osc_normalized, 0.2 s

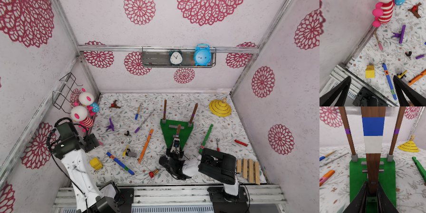R 285 -39 64, 97 -18 -15, -18 -98 0, 20. L 194 446 208, 34 25 -91, 58 -81 0, 92. Camera -93 83 909, 62 -3 -79, -2 -100 2

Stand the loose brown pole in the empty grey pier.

[0.004, -0.007, -0.005, -0.001, 0.007, 0.000, 0.58, 0.000, 0.000, 0.000, 0.000, 0.000, 0.000, -1.00]
